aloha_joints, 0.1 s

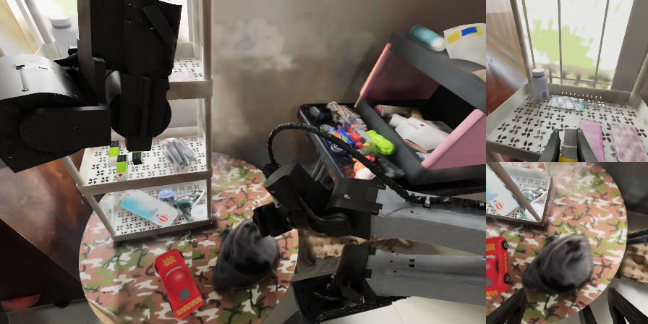R joints 47 50 25 -34 18 28, 185 -186 251, 54 14 -83, 24 -97 -1, 80. L joints -64 82 81 -16 -78 -16, 295 85 592, 96 26 -6, 26 -97 0, 18. Camera -89 -7 745, 66 -22 -72, -21 -97 10
[-1.114, 1.429, 1.420, -0.278, -1.368, -0.287, 0.19, 0.824, 0.881, 0.431, -0.597, 0.309, 0.496, 0.86]

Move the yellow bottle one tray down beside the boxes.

[-1.214, 1.334, 1.121, 0.153, -1.448, -0.126, 0.15, 0.824, 0.881, 0.431, -0.597, 0.309, 0.496, 0.86]
